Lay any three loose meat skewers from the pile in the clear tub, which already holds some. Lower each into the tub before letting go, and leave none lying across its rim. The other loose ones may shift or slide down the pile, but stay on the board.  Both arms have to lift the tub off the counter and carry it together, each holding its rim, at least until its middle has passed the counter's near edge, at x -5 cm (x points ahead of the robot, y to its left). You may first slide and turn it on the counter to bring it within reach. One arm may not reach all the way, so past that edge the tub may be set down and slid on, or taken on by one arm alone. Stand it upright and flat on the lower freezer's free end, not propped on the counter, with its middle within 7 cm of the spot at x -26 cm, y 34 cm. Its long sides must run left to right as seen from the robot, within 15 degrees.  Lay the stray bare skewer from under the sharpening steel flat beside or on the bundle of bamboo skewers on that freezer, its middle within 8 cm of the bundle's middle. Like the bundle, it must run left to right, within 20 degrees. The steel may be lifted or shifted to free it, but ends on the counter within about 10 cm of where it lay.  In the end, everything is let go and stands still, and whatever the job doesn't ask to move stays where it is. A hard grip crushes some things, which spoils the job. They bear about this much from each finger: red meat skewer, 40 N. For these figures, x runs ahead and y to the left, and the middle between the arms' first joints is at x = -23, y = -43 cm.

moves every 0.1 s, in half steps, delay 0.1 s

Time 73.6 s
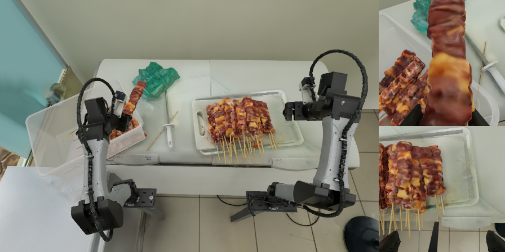C562 R602669350501588547600498501093 L431687359515570570595510470050

L486482463514526493500
L498482460514530495500
L496478456516532495500
L482476447518528495500
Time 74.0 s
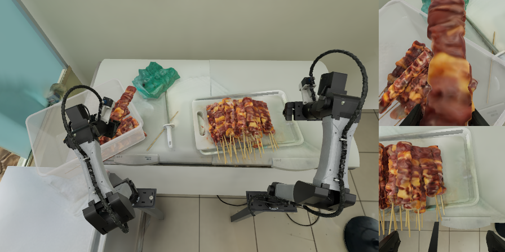C562 R602669350501588547600498501093 L420688353514570570594512469050

L496472462520526495500
L506466464522532495500
L504464458522532495500
L490464447522530495500
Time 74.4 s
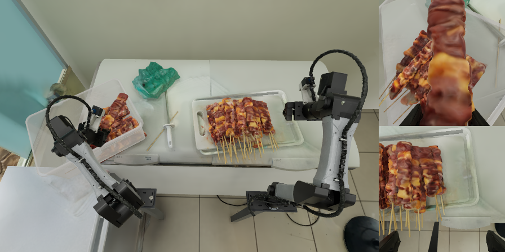C562 R602669350501588547600498501093 L411689344514570570593514467050

L506466462522528495500
L505466480524538497500
L492464494526546501500
L490460504528542499500
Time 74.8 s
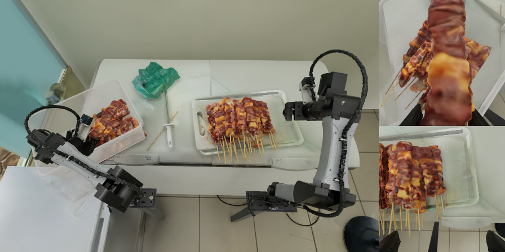C562 R602669350501588547600498501093 L402689336516571568590518460050

L489464531526540499500
L501462558526540499500
L490458578526540497500
L501462566524530493500
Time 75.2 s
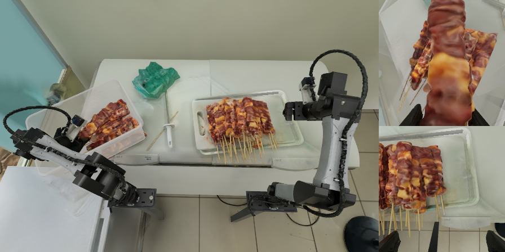C562 R602669350501588547600498501093 L393688339523572566580525445050

L497470566522530493500
L499474570520532493500
L496474576520534493500
L497498570511534488500
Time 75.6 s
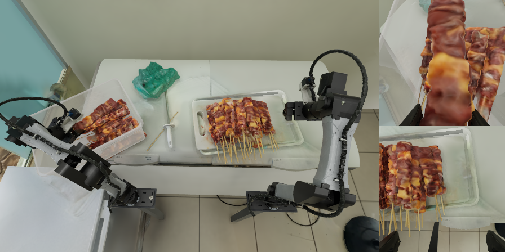C562 R602669350501588547600498501093 L386689348529572563569531434050

L503516560501532486500
L514510545501526484500
L523528529491520480500
L531542515481514475500
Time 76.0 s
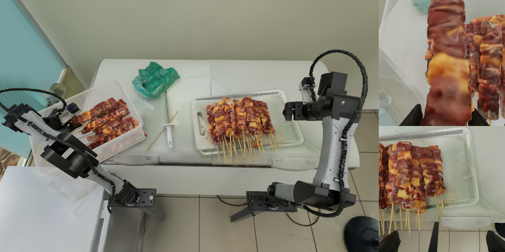C562 R602669350501588547600498501093 L380695358535575556558530424050

L533542512479510475500
L538554508473510473500
L540560500471508473500
L538554498473508473500
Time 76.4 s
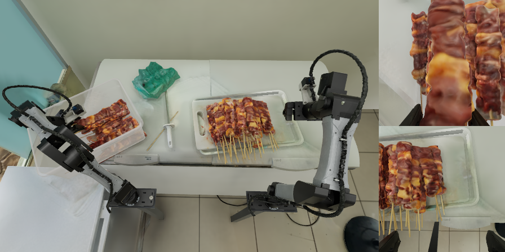C562 R602669350501588547600498501093 L379706359540581543553518417050

L538558498477504473500
L538552498485502475500
L538544500491500478500
L542540500493498476500
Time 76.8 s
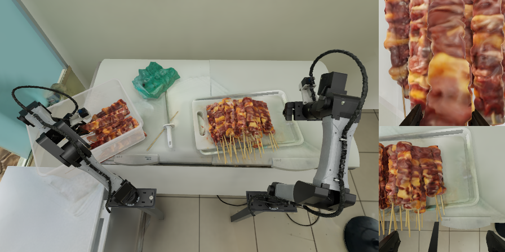C562 R602669350501588547600498501093 L379718359543585531550506413050

L542524504497498476500
L542518504499496476500
L542514504501496476500
L542518504501496476500
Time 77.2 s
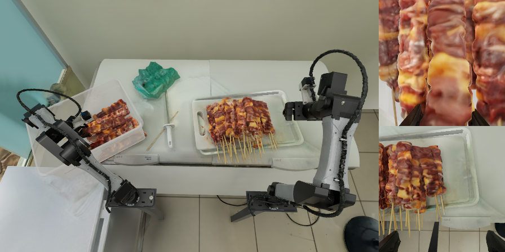C562 R602669350501588547600498501093 L379723359543585529549504413050

L540518502499496476500
L540520502499496476500
L538520502499496478500
L538522502499496478500
